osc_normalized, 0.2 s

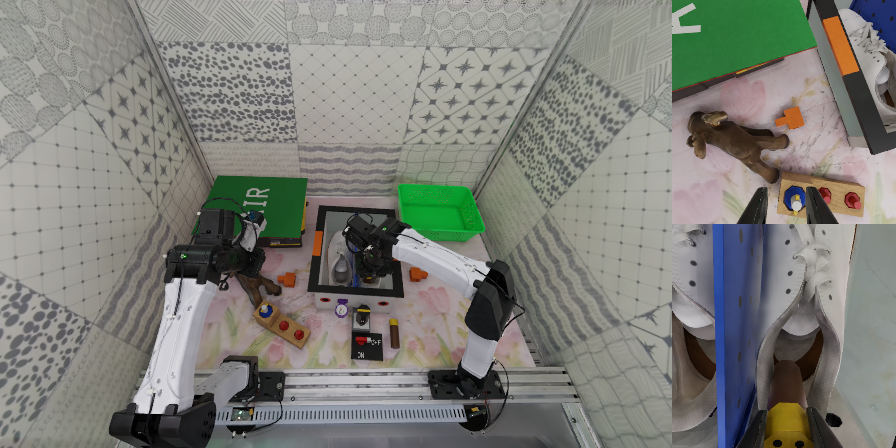R 277 -41 150, 18 1 -98, 2 -100 -1, 26. L 248 269 280, 54 -21 -82, -36 -93 0, 26. Camera -132 80 886, 63 -2 -77, -1 -100 2

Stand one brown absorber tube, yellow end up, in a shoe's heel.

[0.006, 0.004, -0.027, 0.007, -0.007, 0.000, 1.00, 0.000, 0.000, 0.000, 0.000, 0.000, 0.000, 0.43]
